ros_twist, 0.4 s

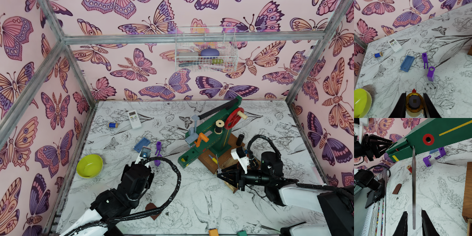R 228 -88 129, 20 96 -21, 79 -28 -54, 17. L 251 209 184, 88 -3 -47, -19 -94 -29, 23. Camera -108 70 880, 64 1 -77, 0 -100 -2

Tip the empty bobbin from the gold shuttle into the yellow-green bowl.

right_twist: {linear: {x: 0.034, y: -0.053, z: 0.032}, angular: {x: 0.10, y: 0.47, z: -0.17}}
right_gripper: {position: 0.002}
left_twist: {linear: {x: 0.018, y: 0.072, z: -0.019}, angular: {x: 0.22, y: 0.01, z: 0.43}}
left_gripper: {position: 0.012}
